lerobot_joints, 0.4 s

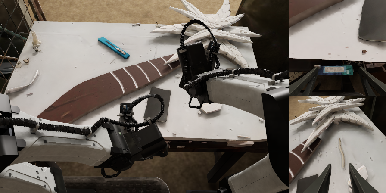R joints 21 86 41 -10 28 34, 352 -171 72, 64 -26 -72, -38 -92 -1, 41. L joints -66 79 29 -25 -29 -64, 168 47 7, 53 0 -85, 3 -100 2, 94. Camera -117 4 692, 54 0 -84, 2 -100 2
{"right_j1.pos": 20.8, "right_j2.pos": 86.4, "right_j3.pos": 41.4, "right_j4.pos": -9.9, "right_j5.pos": 28.4, "right_j6.pos": 34.5, "right_grip.pos": 44, "left_j1.pos": -66.0, "left_j2.pos": 79.2, "left_j3.pos": 28.7, "left_j4.pos": -24.9, "left_j5.pos": -29.0, "left_j6.pos": -63.8, "left_grip.pos": 100}

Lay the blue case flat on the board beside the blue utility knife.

{"right_j1.pos": 19.4, "right_j2.pos": 88.2, "right_j3.pos": 39.3, "right_j4.pos": -6.7, "right_j5.pos": 30.9, "right_j6.pos": 36.1, "right_grip.pos": 45, "left_j1.pos": -65.9, "left_j2.pos": 80.1, "left_j3.pos": 27.1, "left_j4.pos": -24.8, "left_j5.pos": -27.1, "left_j6.pos": -64.2, "left_grip.pos": 99}
